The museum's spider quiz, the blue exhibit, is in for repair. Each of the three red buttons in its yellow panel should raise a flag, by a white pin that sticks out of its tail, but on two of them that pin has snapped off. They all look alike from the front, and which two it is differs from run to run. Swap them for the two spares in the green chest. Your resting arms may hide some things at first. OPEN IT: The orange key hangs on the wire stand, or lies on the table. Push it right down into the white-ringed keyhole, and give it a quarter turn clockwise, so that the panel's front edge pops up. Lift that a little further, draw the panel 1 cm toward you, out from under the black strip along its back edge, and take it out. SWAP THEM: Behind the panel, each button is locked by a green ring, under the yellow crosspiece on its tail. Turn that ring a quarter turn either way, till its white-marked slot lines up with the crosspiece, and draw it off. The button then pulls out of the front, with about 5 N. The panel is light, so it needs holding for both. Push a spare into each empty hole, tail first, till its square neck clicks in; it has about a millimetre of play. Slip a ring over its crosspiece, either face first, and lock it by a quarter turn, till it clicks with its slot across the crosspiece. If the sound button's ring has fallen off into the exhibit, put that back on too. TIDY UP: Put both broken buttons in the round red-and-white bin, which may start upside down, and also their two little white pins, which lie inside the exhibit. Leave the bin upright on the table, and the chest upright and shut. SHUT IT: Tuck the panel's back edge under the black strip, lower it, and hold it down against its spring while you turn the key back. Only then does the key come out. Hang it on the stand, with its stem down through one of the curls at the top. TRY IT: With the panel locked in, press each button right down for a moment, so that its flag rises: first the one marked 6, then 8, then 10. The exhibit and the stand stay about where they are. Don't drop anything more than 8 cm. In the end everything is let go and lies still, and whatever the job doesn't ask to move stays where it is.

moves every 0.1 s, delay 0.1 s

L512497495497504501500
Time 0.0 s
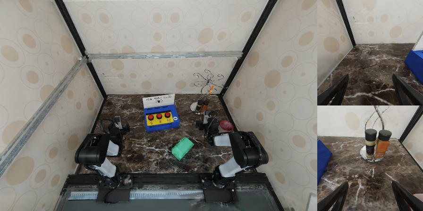C549 R582698385504544589600496498093 L427691378482519597598510516093

L524495490494508501500
L536491485492511501500
L540496481490512502500
L540506479486511503500
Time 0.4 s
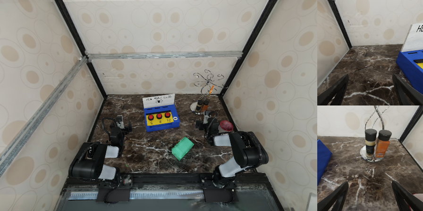C549 R582698385504544589600496498093 L433686376489519598599510509093

L537513478484509504500
L536512479484508504500
L534507481486507503500
L534502483488506502500
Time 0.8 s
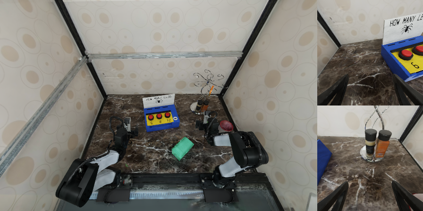C549 R582698385504544589600496498093 L450686369505530595599513491093

L534501482489505502500
L533500482490504502500
L532499482491504502500
L532497483492503501500
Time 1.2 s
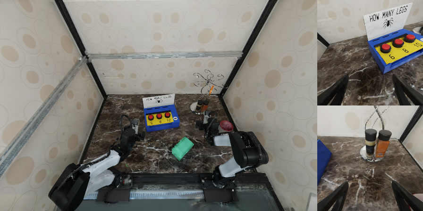C549 R582698385504544589600496498093 L464686362514540590596515478093

L532496484493503501500
L533495484493503501500
L533497484493503501500
L532498484493503501500
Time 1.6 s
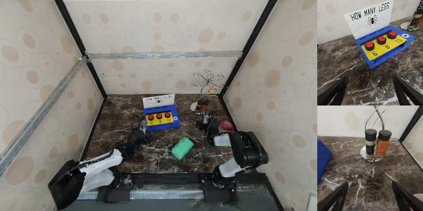C549 R582698385504544589600496498093 L477686356522547585594514468093

L533498484493503501500
L534498485493503501500
L535497485493503500500
L535497485494504500500
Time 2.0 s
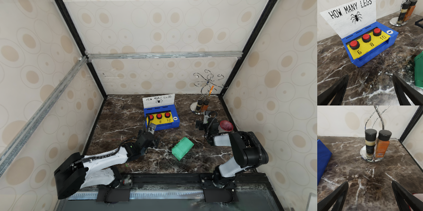C549 R582698385504544589600496498093 L490686350528554579590514459093

L535497484494504500500
L535498485494504501500
L536498484493505501500
L537499484493505501500
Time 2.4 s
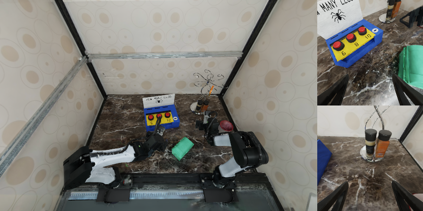C549 R582698385504544589600496498093 L503687344534560573586512450093

L537499483493506501500
L539501482492507501500
L540502481491508501500
L539503482491508501500
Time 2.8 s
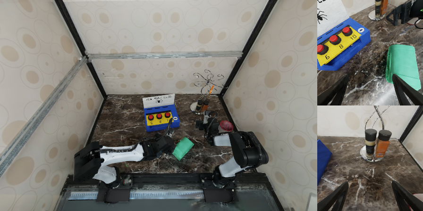C549 R582698385504544589600496498093 L515687339538565565581510443093

L537504482491509501500
L532504483491508501500
L527504485492508501500
L523503487493507500500
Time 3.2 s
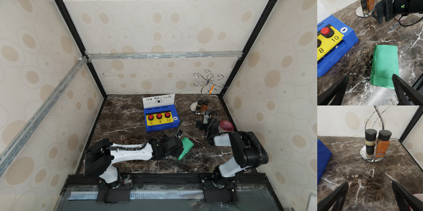C549 R582698385504544589600496498093 L526688335542570557576507436093

L519502489494506500500
L514501492496504500500
L512500493497503500500
L511500494497503501500
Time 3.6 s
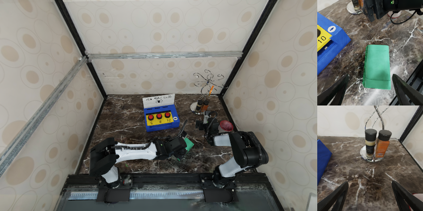C549 R582698385504544589600496498093 L532690331546574550572503431093

L512500494497503501500
L512500494497504500500
L512500494497504500500
L511500494497504501500
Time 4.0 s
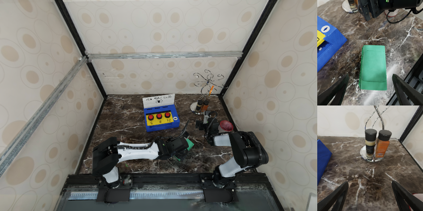C549 R582698385504544589600496498093 L534691330547575547570501429093

L510499496498503500500
L507498496
L504499497
L504499498
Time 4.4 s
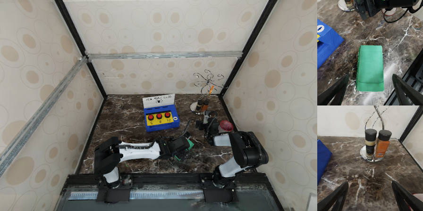C549 R582698385504544589600496498093 L536691329548576544569499427093

L503499499
L503499499
L503498499
L503498499
L502499499
L500500500
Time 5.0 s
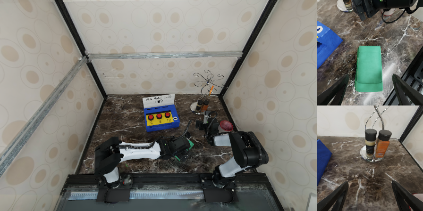C549 R582698385504544589600496498093 L537690329548576544568499427093

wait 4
L501506504
L502511507500499500500
L504518509
L506519510
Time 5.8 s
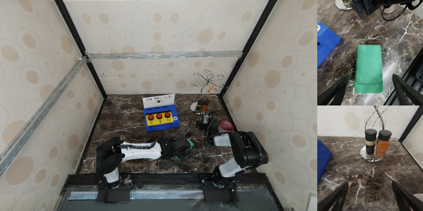C549 R582698385504544589600496498093 L537693329547577543568500426093

L506515510
L505513510
L504512508
L503511508
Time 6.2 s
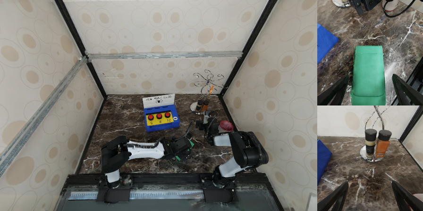C549 R582698385504544589600496498093 L539697330547577543568500426093

L503511508
L501509506
L501508507
L502508507
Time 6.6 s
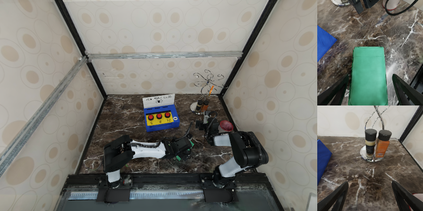C549 R582698385504544589600496498093 L540700332547577543568500426093

L502508507
L502507506
L501503505
L501500505
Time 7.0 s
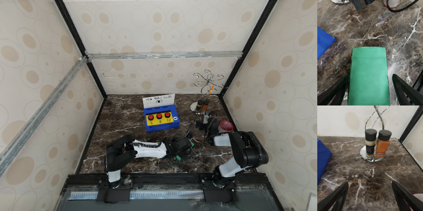C549 R582698385504544589600496498093 L541702332547577543567500426093

L501500505
L500500505
L500500505
L500501503
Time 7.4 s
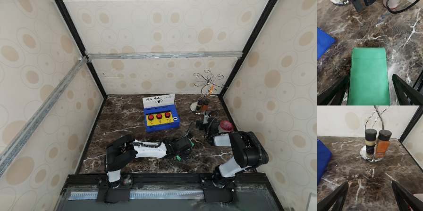C549 R582698385504544589600496498093 L541702333547577543567500426093

L499502501
L498503500
L497504499
L497504499
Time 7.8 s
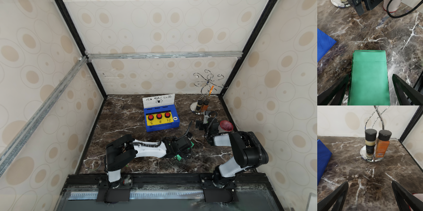C549 R582698385504544589600496498093 L542701334549576544568499427093

L498503499
hold
hold
L499501500500500501473
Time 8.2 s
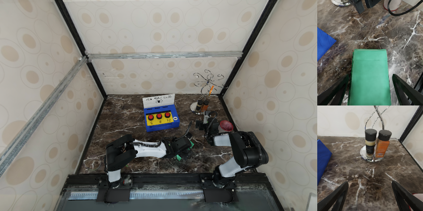C549 R582698385504544589600496498093 L541702334548576544568499427093

L499500500500500501473
L499500500500500501485
L499500500500500501490
L499500500500500500490
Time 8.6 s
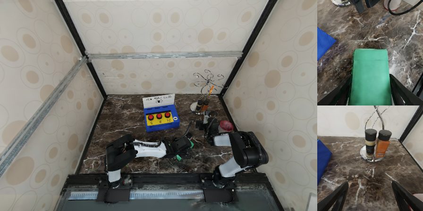C549 R582698385504544589600496498093 L541702334548576544568499427076

L499500500500500500490
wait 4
L499498500497500497490
L499497501493500494490
L498494501488500489490
L498492501484500485490
L498491499481500482490
L500490497479501481490
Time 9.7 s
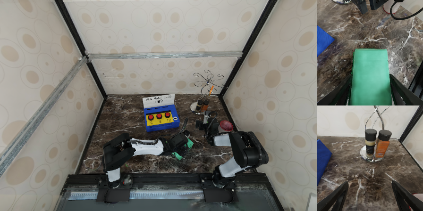C549 R582698385504544589600496498093 L540701336554575537568487428076

L502489495479502480490
L504488493478503479490
L504487491478503479490
L505487490477504478490
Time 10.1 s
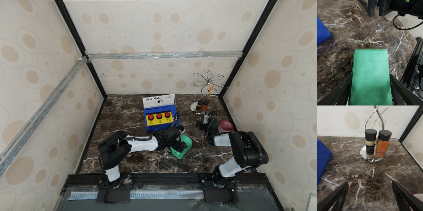C549 R582698385504544589600496498093 L538700338564572528566467433076

L505487490477504478490
L505486490477505478490
L505486490478505478490
L504487490478505478490
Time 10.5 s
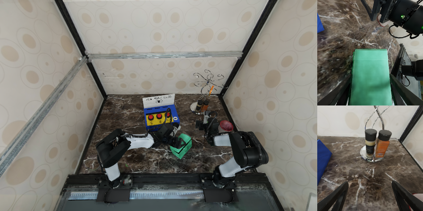C549 R582698385504544589600496498093 L536698340578561514557440443076

L503489493478505478490
L502490495478505479490
L501491496479505479490
L500492496479505480490
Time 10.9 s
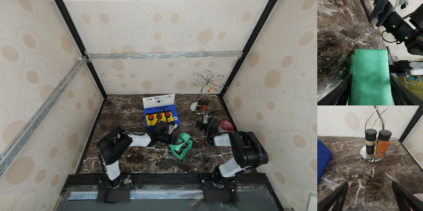C549 R582698385504544589600496498093 L535695341589546503542420458076

L499493496479505480490
L499494497480504480490
L498495497480504480490
L497496498481503481490
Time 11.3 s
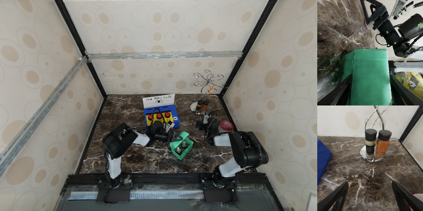C549 R582698385504544589600496498093 L534694342596527494525406475076

L497497498483503483490
L497497497486503485490
L498497496491503490490
L499497495495502494490
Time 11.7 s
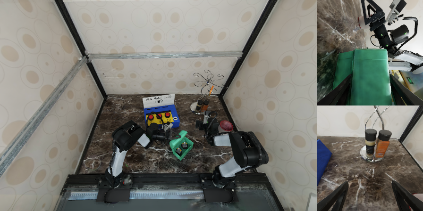C549 R582698385504544589600496498093 L533694343599509490508401492076

L500498496498501497490
L500498496
L500499497
L501499497
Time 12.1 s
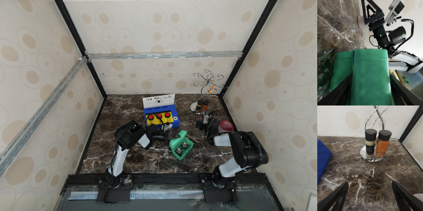C549 R582698385504544589600496498093 L533694343599506490506400495076

L501499497
L501499497
L500499498
hold
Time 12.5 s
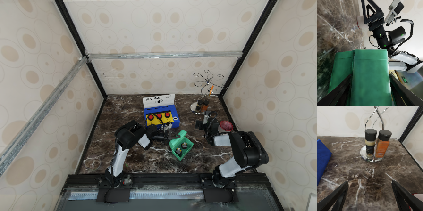C549 R582698385504544589600496498093 L533693343599505490505400496076

hold
hold
hold
hold
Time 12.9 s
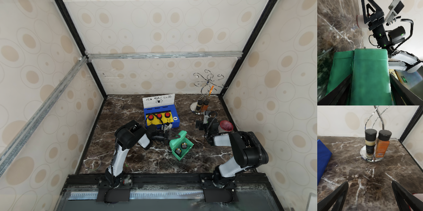C549 R582698385504544589600496498093 L533693343599505489505400496076

hold
R496498495499496499500
R493495490498491499500
R486492482496485498491
R480489476495480497491
R472493469493475496489
R467499464491473496494
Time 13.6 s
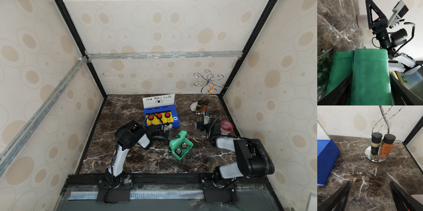C549 R579693381494545589599495510083 L533693343599505489505400496076

R465506459489472495491
R464508456489473495494
R473510465490479496500
R472511464490479497494
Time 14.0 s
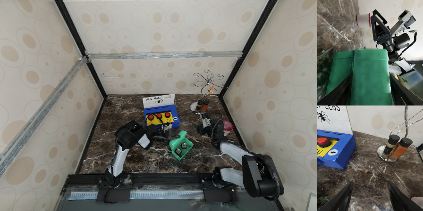C549 R571690372475550583594492533074 L533693343599505489505400495076

R471511462490479497494
R474508467492482497500
R472506465493481497494
R472508462492480497494
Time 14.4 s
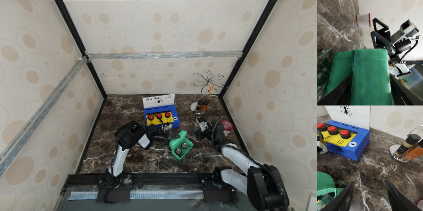C549 R564690364464555576587492548068 L533693343599505489505400495076

R476508467493482498500
R475507465493481498494
R473508463493480497494
R476507467494482498500
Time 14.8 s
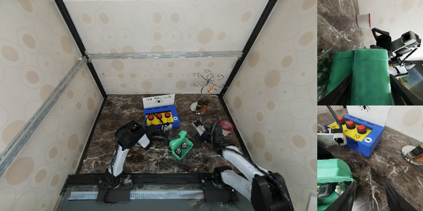C549 R556692355452560565577493563059 L533693343599505489505400495076

R475506466494481498494
R474507464493479498494
R478505470494483498500
R479504470495482498494
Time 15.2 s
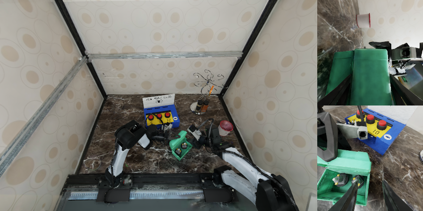C549 R548694345443564551564495577052 L533693343599505489505400495076

R480502472496482499494
R481500475496483499500
R482499478496484500494
R484499481497485500494
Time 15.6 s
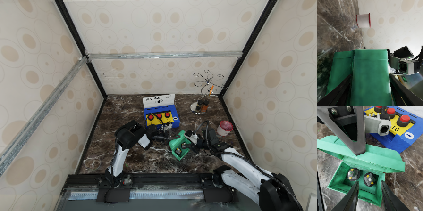C549 R543696338438568540553497585046 L533693343599505489505400495076

R484499483497485500500
R486498485498486500500
R488496488498489500500
R490495490499490501500
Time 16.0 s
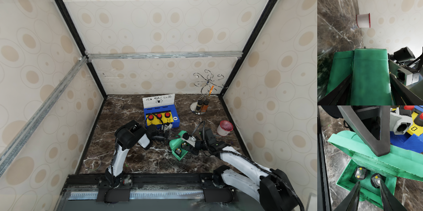C549 R540698333435570529541500591041 L533693343599505489505400495076

R490496490499491501500
R490497490498490501500
R490497489498490501500
R491496491498491501500
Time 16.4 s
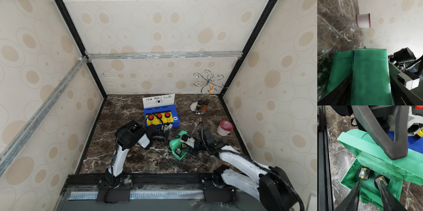C549 R538699331434571524535501594041 L533693343599505489505400495076

R492495493499493501500
R494494495499494502500
R495493496499496502500
R495493497499496502500
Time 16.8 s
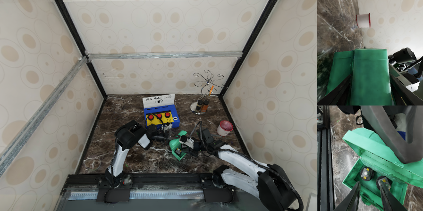C549 R537700330433572521532501595041 L533693343599505489505400495076

R496493497499497502500
R496495498500497501500
R498498497
R499499498
